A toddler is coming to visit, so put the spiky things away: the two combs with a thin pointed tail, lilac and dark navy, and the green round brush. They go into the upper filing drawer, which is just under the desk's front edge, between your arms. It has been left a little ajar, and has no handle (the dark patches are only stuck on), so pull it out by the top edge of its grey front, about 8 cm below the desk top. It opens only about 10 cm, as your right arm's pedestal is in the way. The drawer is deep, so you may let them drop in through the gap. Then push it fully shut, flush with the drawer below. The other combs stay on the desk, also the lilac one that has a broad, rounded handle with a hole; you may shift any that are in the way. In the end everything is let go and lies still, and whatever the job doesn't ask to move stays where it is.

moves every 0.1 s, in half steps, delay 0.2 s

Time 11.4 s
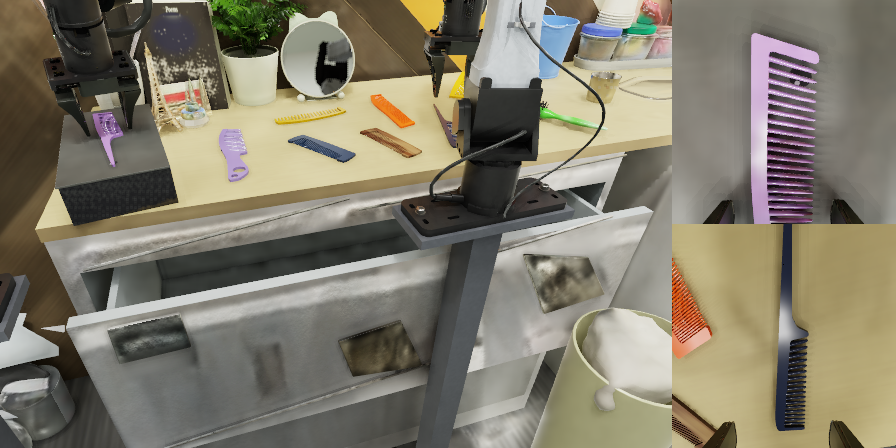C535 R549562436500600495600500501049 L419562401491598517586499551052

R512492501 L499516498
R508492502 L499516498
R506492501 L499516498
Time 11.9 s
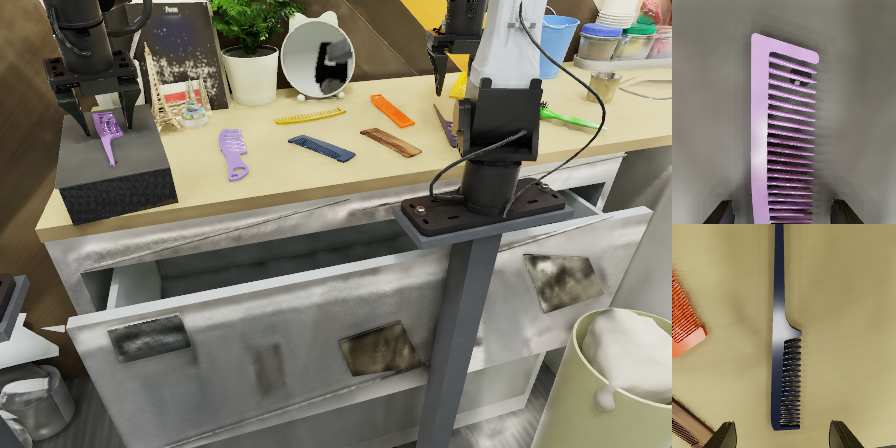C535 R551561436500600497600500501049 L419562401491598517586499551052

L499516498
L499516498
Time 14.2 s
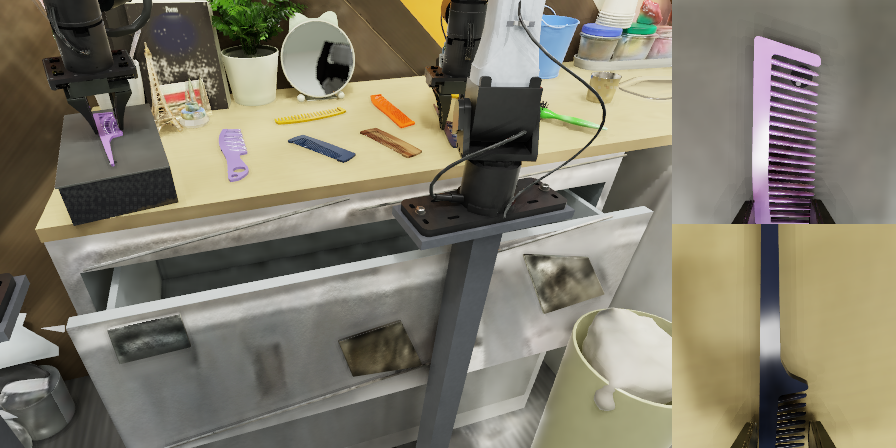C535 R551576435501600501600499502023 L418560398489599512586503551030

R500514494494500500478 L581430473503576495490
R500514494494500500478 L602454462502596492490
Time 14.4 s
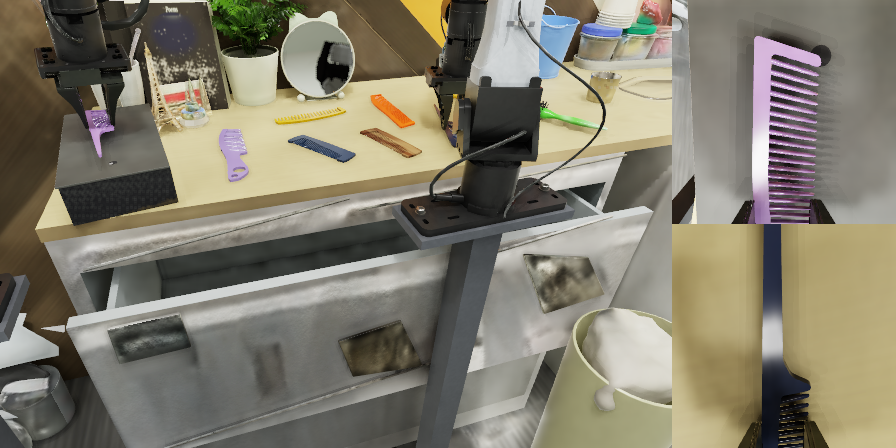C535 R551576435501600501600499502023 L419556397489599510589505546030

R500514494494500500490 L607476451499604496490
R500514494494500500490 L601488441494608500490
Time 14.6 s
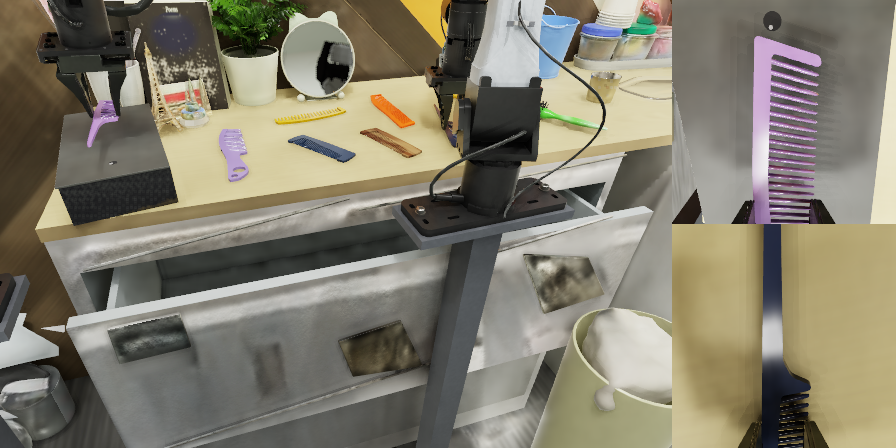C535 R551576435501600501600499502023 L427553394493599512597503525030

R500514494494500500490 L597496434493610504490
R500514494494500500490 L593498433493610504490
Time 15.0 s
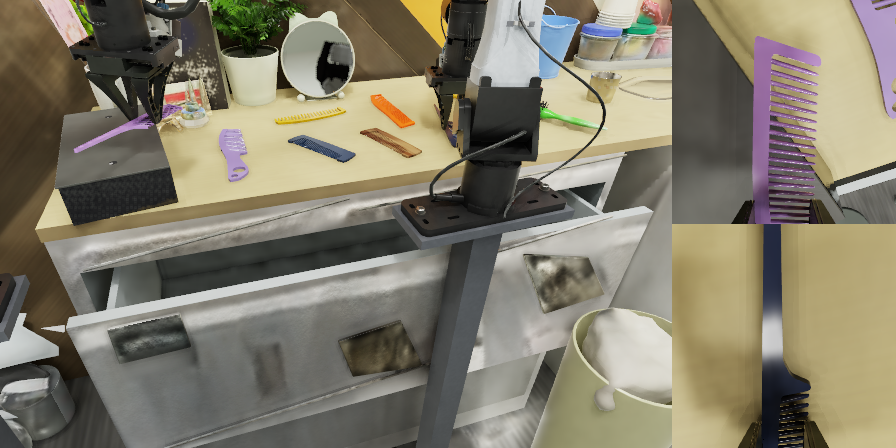C535 R551576435501600501600499502023 L443553385499599510596504472030

R500514494494500500490 L593510433493610511490
R500514494494500500490 L596510437495610511490
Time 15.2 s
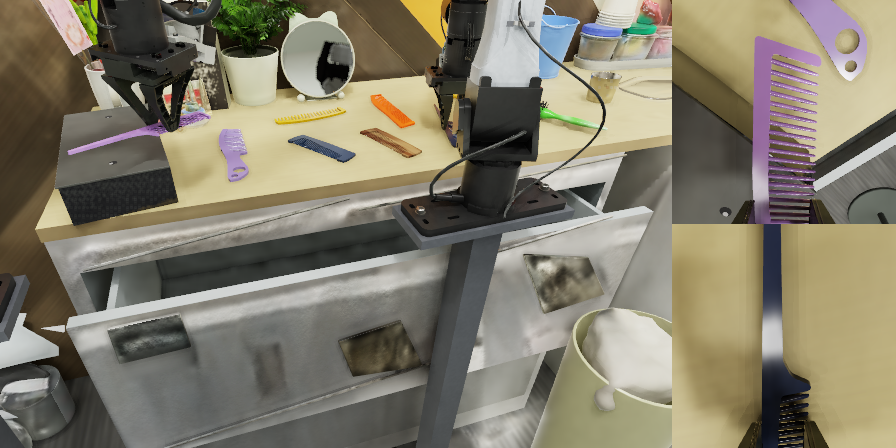C535 R551576435501600501600499502023 L449554379499600508585506447030

R500514494494500500490 L594520447500602508490
R500514494494500500490 L588534454504594507490
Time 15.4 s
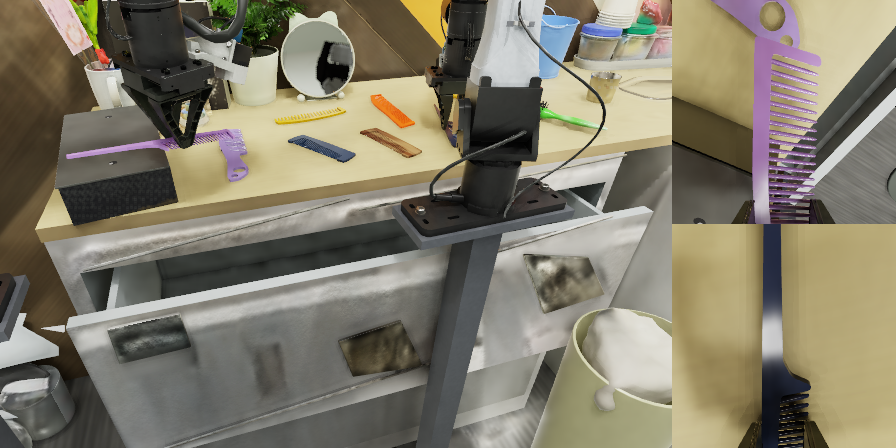C535 R551576435501600501600499502023 L456556373496600505567507426030

R500514494494500500490 L561560472507566506490
R500514494494500500490 L536580486511542505490
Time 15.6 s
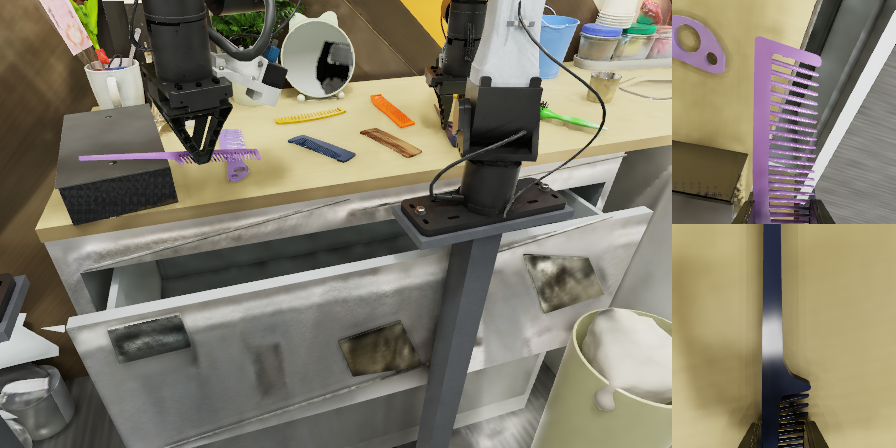C535 R551576435501600501600499502023 L463559368496600505546506412030

R500514494494500500490 L506596491510522509490
R500514494494500500490 L496602493510514511490
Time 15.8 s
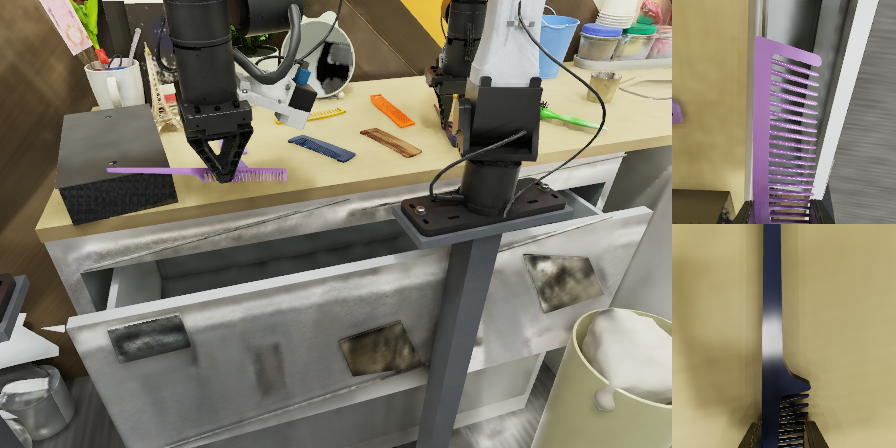C535 R551576435501600501600499502023 L468566367498600508535508407030

R500514494494500500490 L496592493510510509490
R500514494494500500490 L498582493510508509490
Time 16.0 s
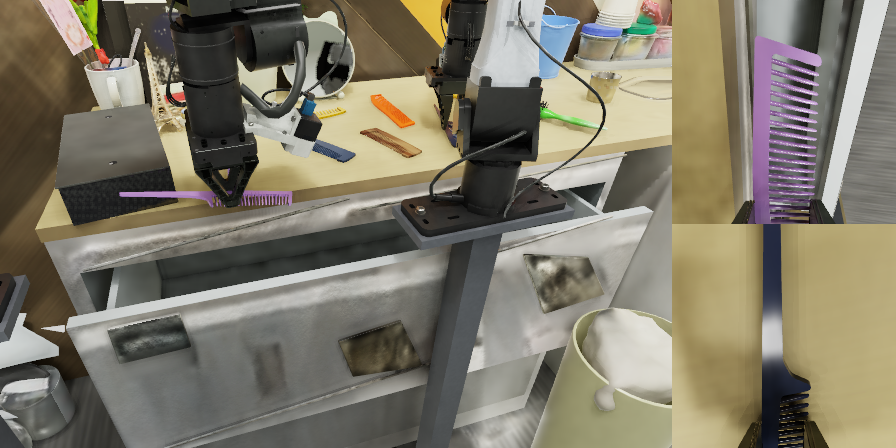C535 R551576435501600501600499502023 L467575367497599510533511406030

R500514494494500500490 L499548496508508508518
R500514494494500500490 L501522496505506505518
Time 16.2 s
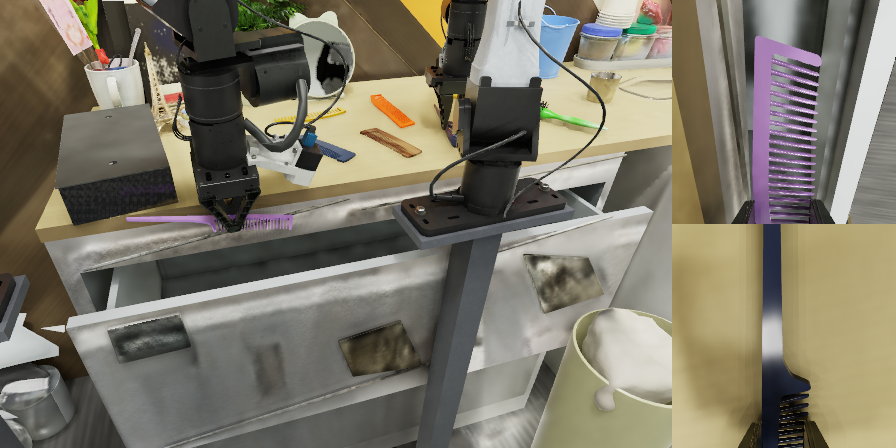C535 R551576435501600501600499502023 L467582367496599512532513406030

R500484494494500500490 L504504499506506501515
R500452494494500500490 L506500500504506501500
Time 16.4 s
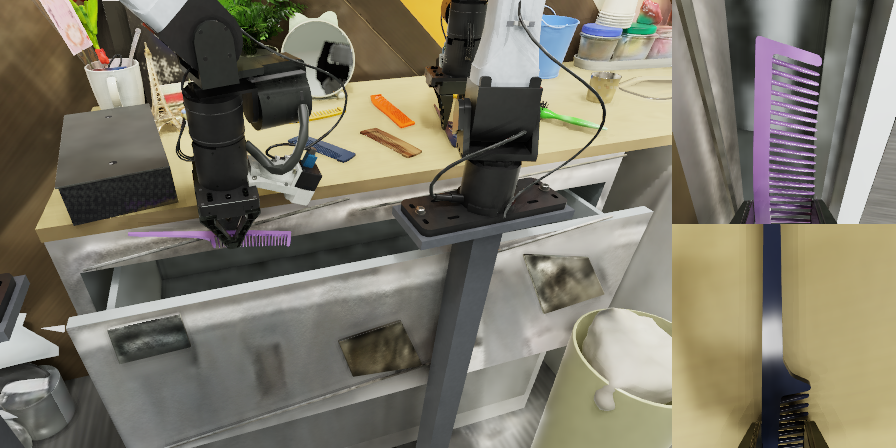C535 R551576435501600501600499502023 L466585366493599512531514406046

R490412498496494499490 L507470496502506500500
R481380512506488500490 L508440494498506500500
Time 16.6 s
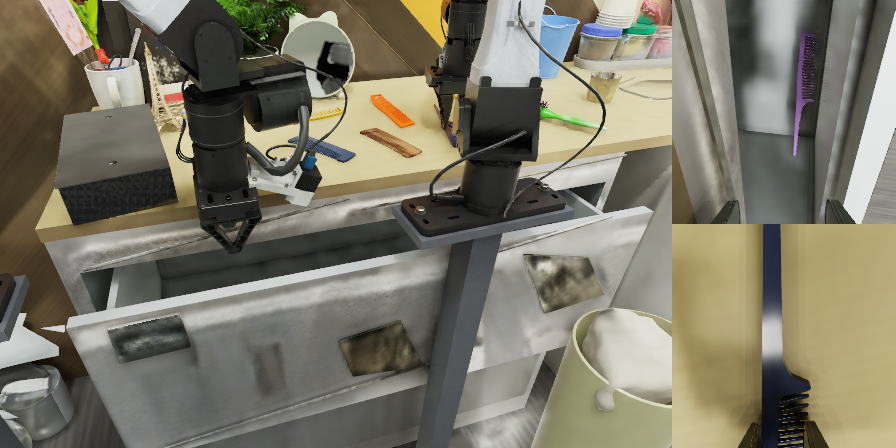C535 R551575432500600496600500502023 L466585366494599513531514406046

R435392515515462498490 L516384496493504494500
R386422500515438498490 L536336505494504482500
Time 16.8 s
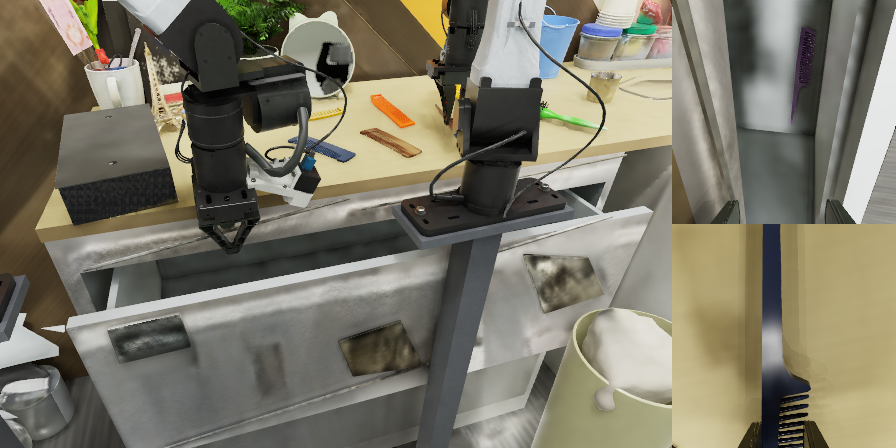C535 R551567430500600492600500503023 L463584365488599510530513406046

R353460478509420498490 L522316510497492472500
R349476470507416498490 L491324510495482472500
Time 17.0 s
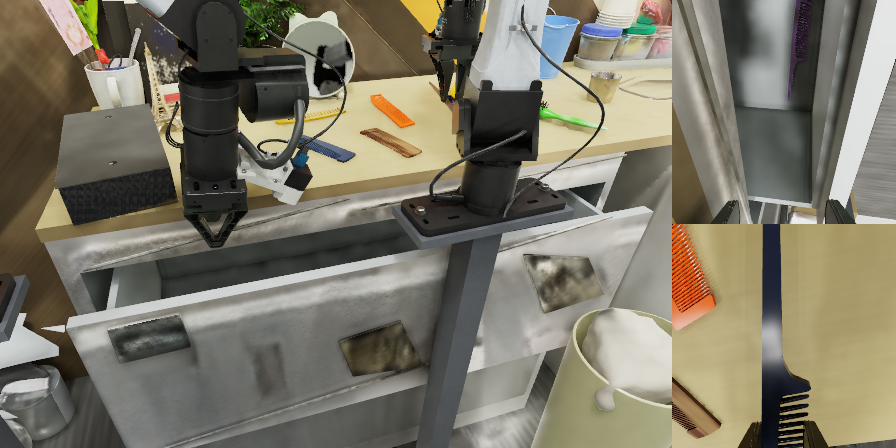C535 R542560430501600496598499518023 L463574364486599507529511405046

R354484455507414498490 L432368510496460474505
R361486445507412496490 L398406514500442475505
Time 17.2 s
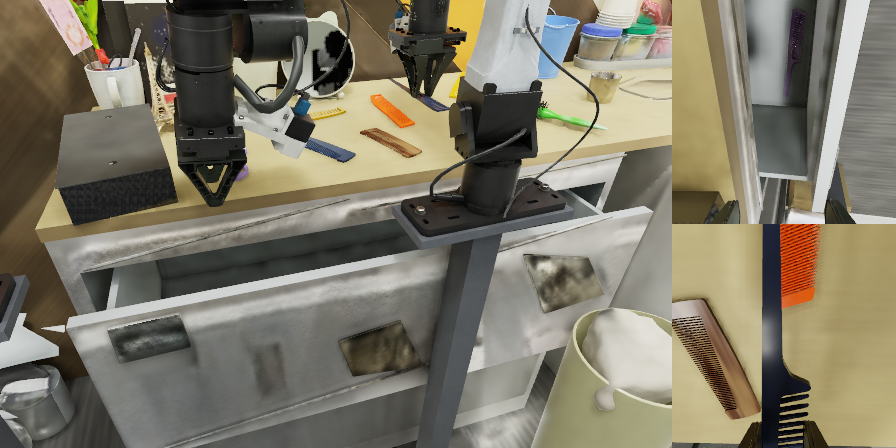C535 R529559427502600497591499542023 L461560364490599504533507406046

R376488426509412496490 L366434508501432480506
R387492414509412498490 L352450500500428484500
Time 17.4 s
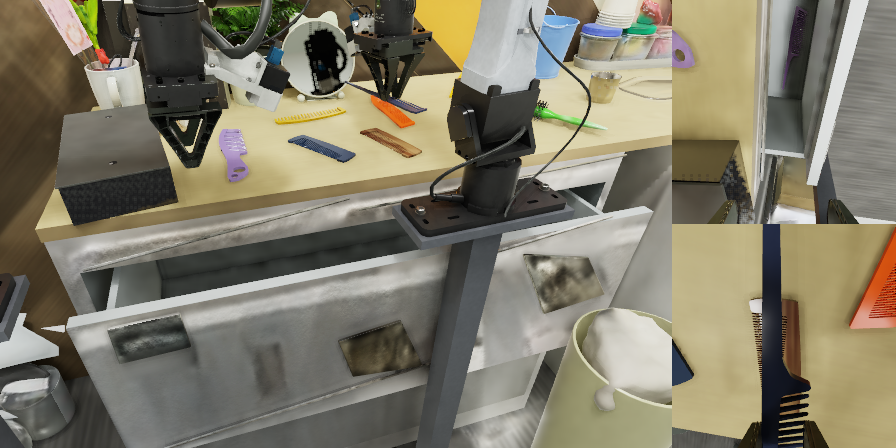C535 R516559422503600498577498563023 L454551366496600504546505412051

R409496395509412498490 L356458499502428484506
R423502380507410498490 L362460500504430484500
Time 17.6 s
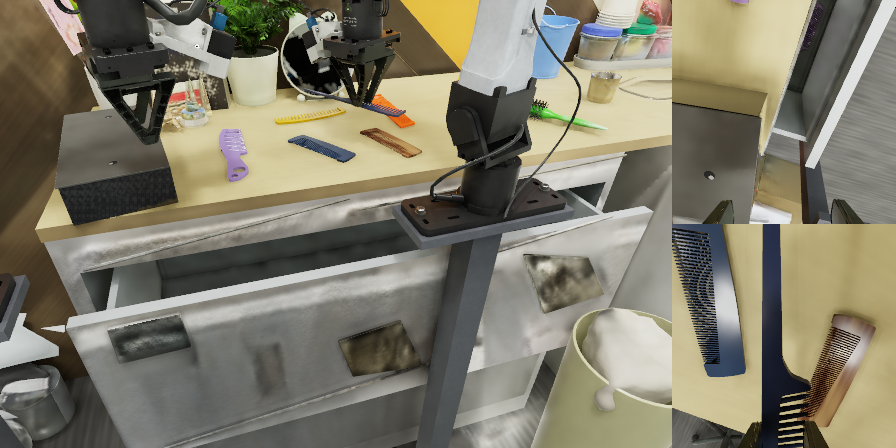C535 R506558415504600501559497581023 L440547367499600504564504423054

R439504363507410498490 L393468498503446488500
R447506357508412500490 L422476497502462490500
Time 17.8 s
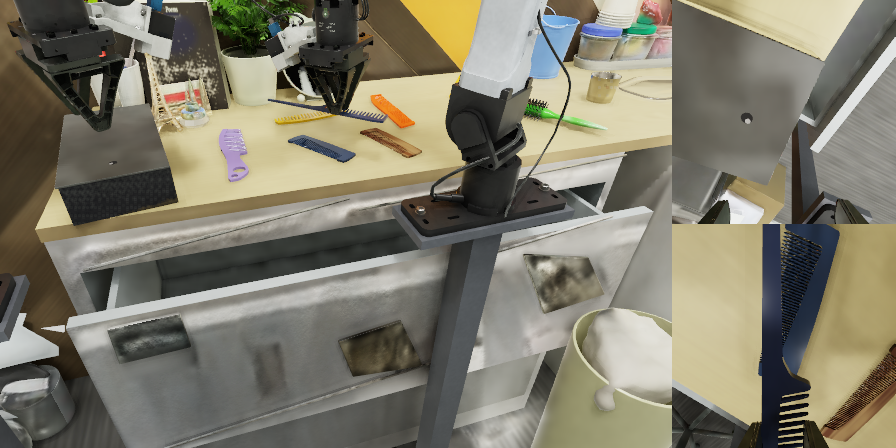C535 R499559404504600503536496593023 L427543368501600505579503439058

R456514361508418500490 L464486495500482492500
R461522369510424500490 L487492493500494494500
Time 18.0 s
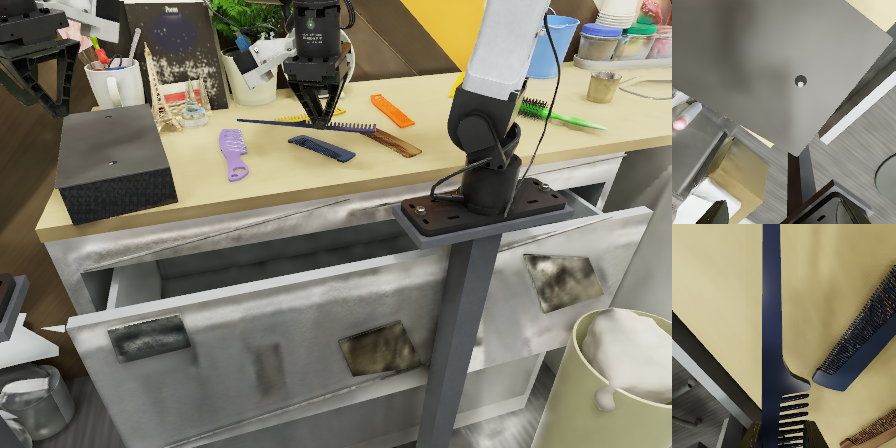C535 R493560391503600505510495599023 L418541368501600506587502451058

R475548409510446500490 L502494492
R489570446513466499490 L502494492
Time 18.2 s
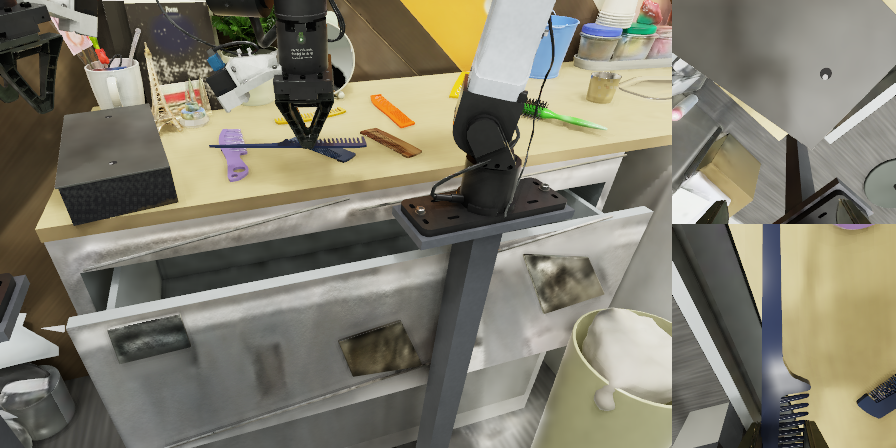C535 R489561379500600507487493599023 L417541368502600506589501454058

R505592479514486495490 L502494492
R512598493514494493490 L502496492
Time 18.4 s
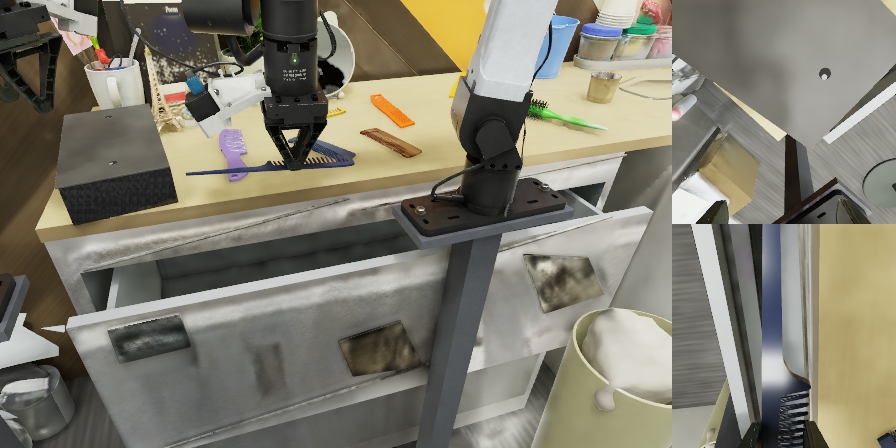C535 R486566374495599509476490597023 L417541368502600506589501454058

R515590500514500493490 L501496494
R515580500514500493490 L501498496
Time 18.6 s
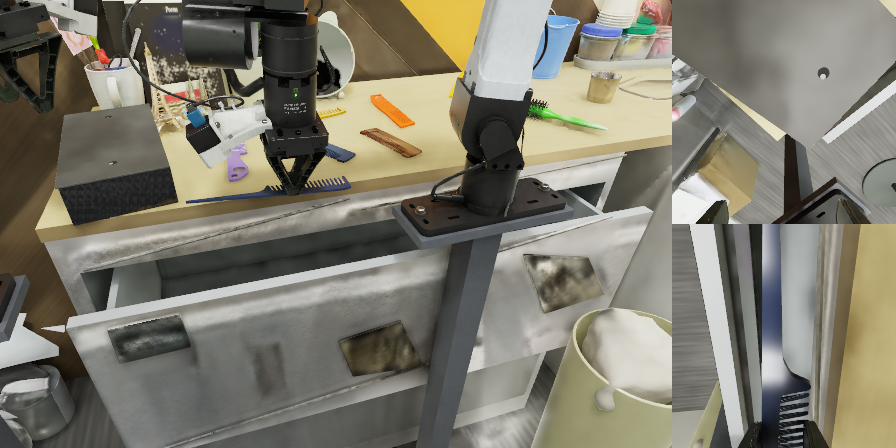C535 R486575373494599511473487595023 L417541368503600506588500453058

R513550499510502494519
R510524500507502496519
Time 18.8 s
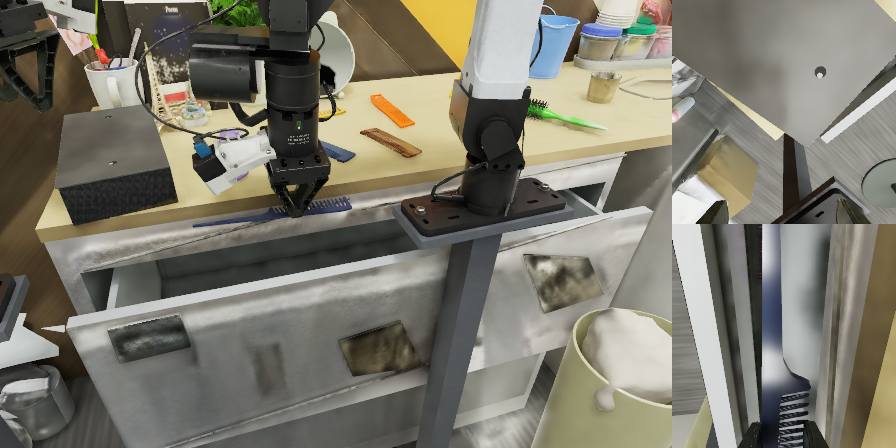C535 R487582373495599514472485595023 L417540367504600506588499453058

R504506501505502497515
R500504498
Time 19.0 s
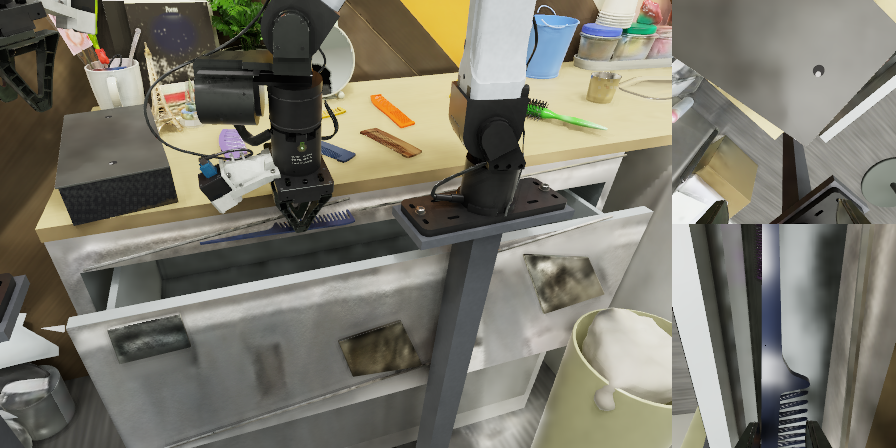C535 R488584373496599515473484595041 L417541367504600506588499453058

R503472495499500496500
R504438493495500495500
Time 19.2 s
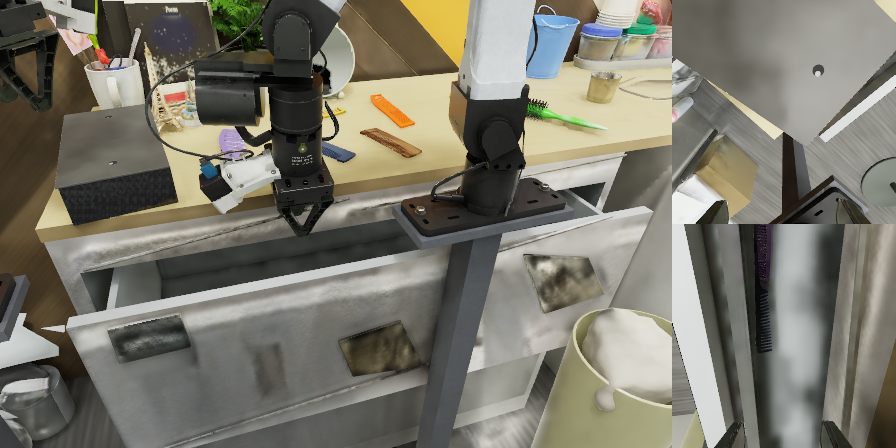C535 R488584373496599516473484595041 L417541367504600506588499453058

R491382496487500501500
R466338498483502512500
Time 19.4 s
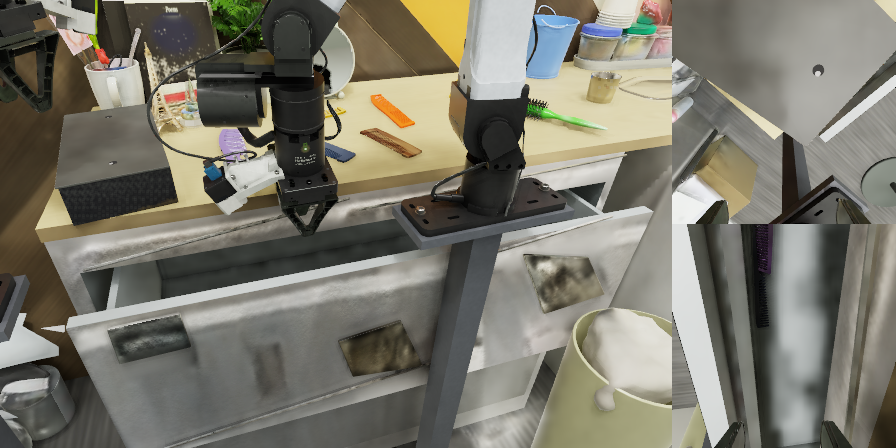C535 R493582373505599516472486595041 L417541367504600506588499453058

R479356544482512516500
R502394589484522515500
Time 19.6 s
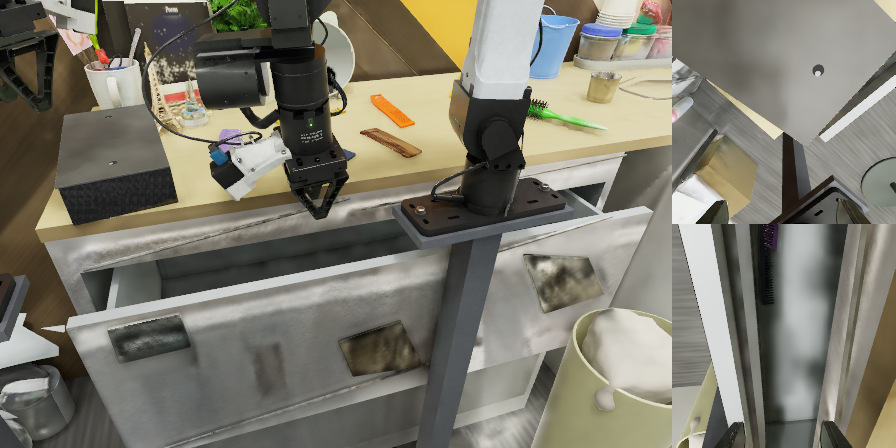C535 R493570373506599513473489596041 L417541367504600506588499453058

R531444625487526509500
R537468639492522508500
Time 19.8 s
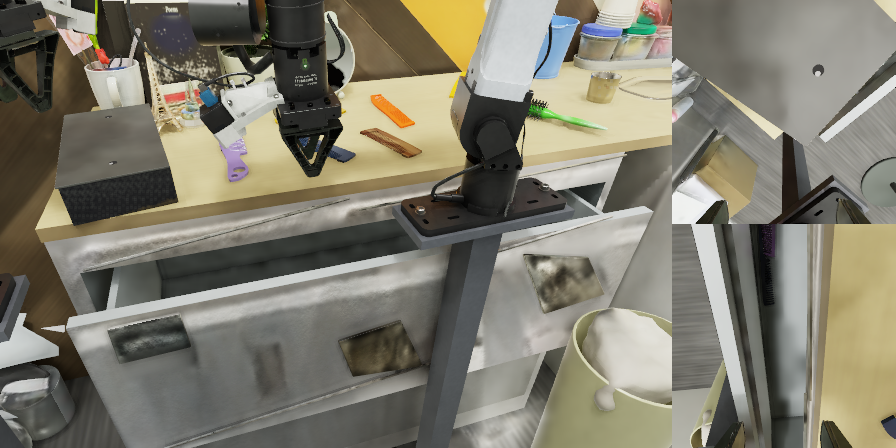C535 R494561381504600509482492598041 L417541367504600506588499453058

R542478646494520509500
R543480649496518507500
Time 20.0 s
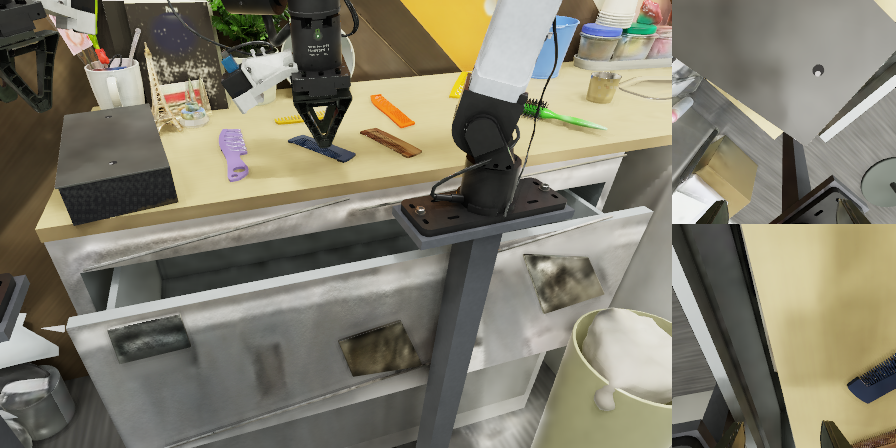C535 R499560393505600506495494600041 L417541367504600506588499453058

R554486646497518505500
R564488642497520505500
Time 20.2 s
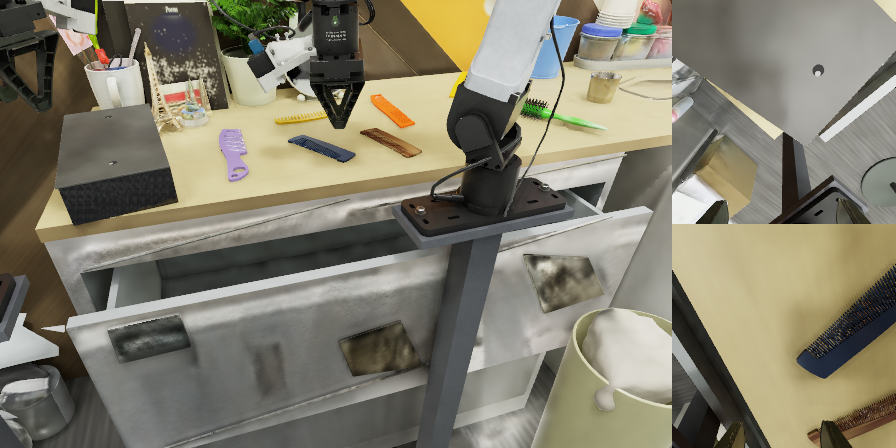C535 R504558406504600505506495600041 L417541367504600506588499453058

R585488630498522508500
R599488622498526508500
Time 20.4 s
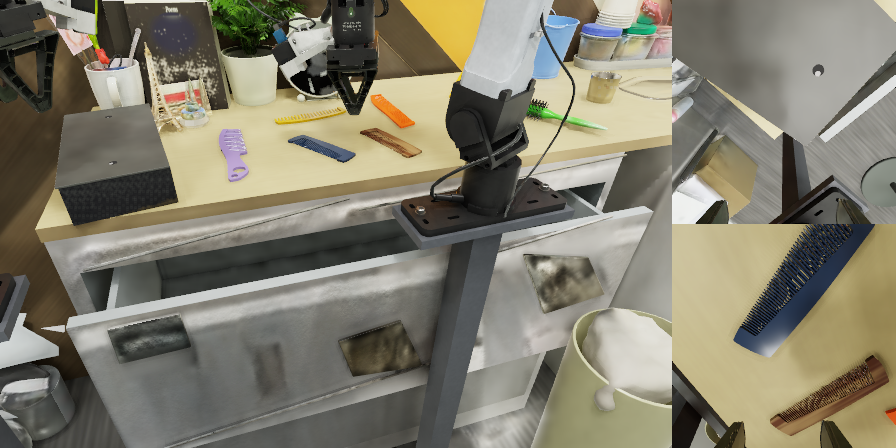C535 R511559418506600503516496599041 L417541367504600506588499453058

R620488596500526508500
R631488576500526506500
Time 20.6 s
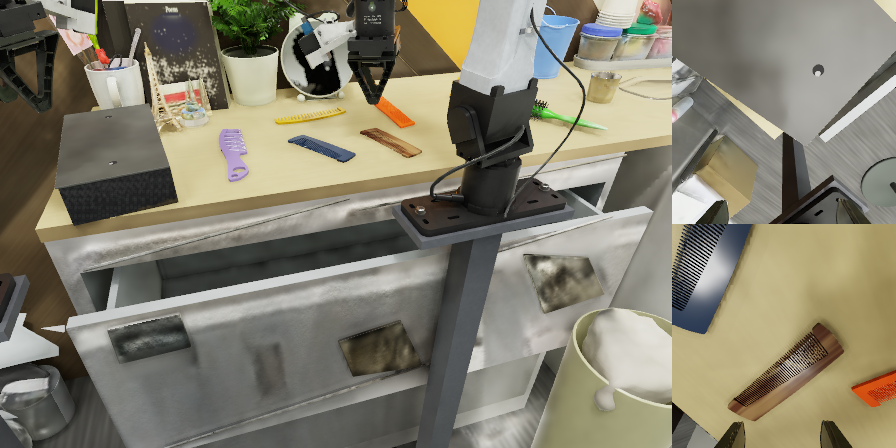C535 R521559428505600501527497596041 L417541367504600506588499453058

R642488552500524506500
R647488539500524506500
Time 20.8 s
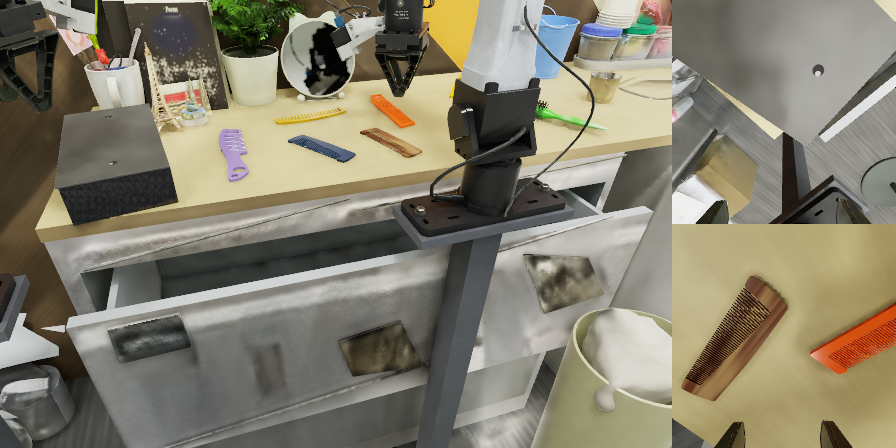C535 R534559434505600500538498593041 L417541367504600506588499453058

R654490528500524506500
R656490527502522507500
